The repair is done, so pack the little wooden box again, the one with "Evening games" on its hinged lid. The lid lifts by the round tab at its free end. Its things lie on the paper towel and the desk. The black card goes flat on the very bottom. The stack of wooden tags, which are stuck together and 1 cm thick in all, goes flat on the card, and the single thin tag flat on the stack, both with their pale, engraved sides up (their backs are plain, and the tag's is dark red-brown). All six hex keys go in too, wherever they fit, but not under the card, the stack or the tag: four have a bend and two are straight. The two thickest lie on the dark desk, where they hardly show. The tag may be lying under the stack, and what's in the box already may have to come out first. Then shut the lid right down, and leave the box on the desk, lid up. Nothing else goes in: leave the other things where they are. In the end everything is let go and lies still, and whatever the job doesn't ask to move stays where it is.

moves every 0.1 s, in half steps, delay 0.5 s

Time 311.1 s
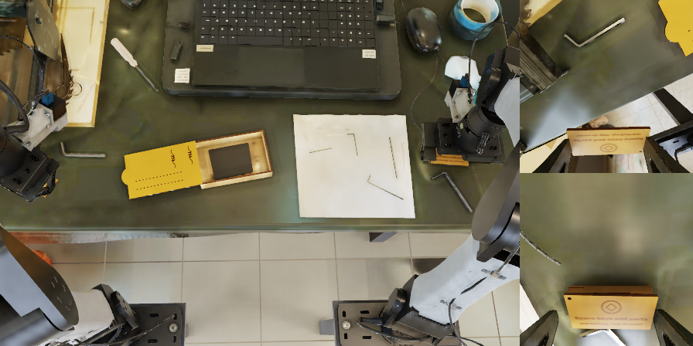C571 R594707327500600497600500495088 L418681309500600499587500451067

R494514496496502504500
R492520493494502504500
R492518495496502504460
R492518495496502504460
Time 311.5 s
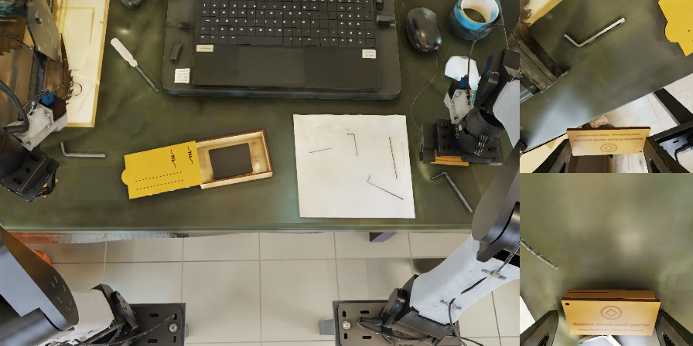C571 R594708327500600498600499495088 L418681309500600499587500451067

R494518494494502504460
R493518491494502504460
R492518493494502504460
R492518493494502504490
R494518494494502504490
R494518494494502504490
